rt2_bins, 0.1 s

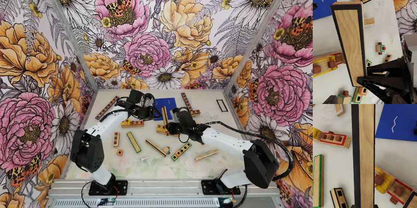R 306 -26 133, 50 56 -66, 36 -83 -43, 15. L 331 42 202, 13 -79 -60, -28 -61 74, 54. Camera -124 54 866, 64 -1 -77, -1 -100 1

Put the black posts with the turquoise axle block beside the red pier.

0 128 128 128 128 128 128 255 128 128 128 129 129 128 103
